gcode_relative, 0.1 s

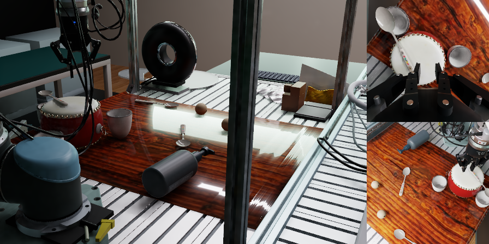R 361 242 198, -1 0 -100, 70 -71 0, 31. Camera -516 -587 507, 81 45 -37, 49 -87 0

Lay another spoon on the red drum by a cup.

G91 G1 X1.9 Y-1.4 Z-1.2 A0.0 B0.0 C0.0 S30.4
